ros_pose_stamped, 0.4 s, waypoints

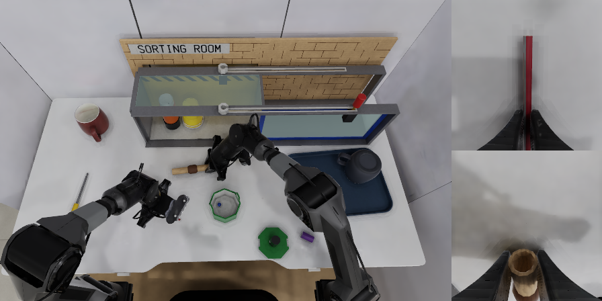R 369 48 16, -6 47 -88, -99 -11 1, 20. L 232 192 12, 2 -1 -100, -90 44 -2, 6. Camera 2 2 868, 45 -1 -89, 0 -100 1
right_pose: {position: {x: 0.3694, y: 0.0476, z: 0.0155}, orientation: {x: -0.722, y: 0.647, z: 0.184, w: 0.161}}
right_gripper: {position: 0.0199}
left_pose: {position: {x: 0.2323, y: 0.1919, z: 0.0121}, orientation: {x: -0.527, y: 0.850, z: -0.009, w: 0.004}}
left_gripper: {position: 0.0056}

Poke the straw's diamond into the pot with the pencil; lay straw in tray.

right_pose: {position: {x: 0.3691, y: 0.0445, z: 0.0466}, orientation: {x: -0.748, y: 0.619, z: 0.153, w: 0.184}}
right_gripper: {position: 0.0079}
left_pose: {position: {x: 0.2323, y: 0.1918, z: 0.0121}, orientation: {x: -0.528, y: 0.849, z: -0.008, w: 0.005}}
left_gripper: {position: 0.0000}
